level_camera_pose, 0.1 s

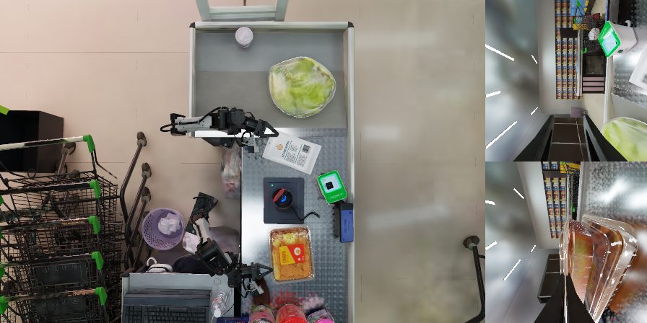R 95 1868 -467, 100 3 8, -3 100 0, 2. L 111 1689 155, 93 -1 -36, 1 100 1, 42. Camera 1976, -2 100 2, 100 2 0
R524967133600503508497600500002 L528922289593499464501600501042

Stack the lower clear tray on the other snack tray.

R524970133600506507494600502000 L528927289594507466492600499042
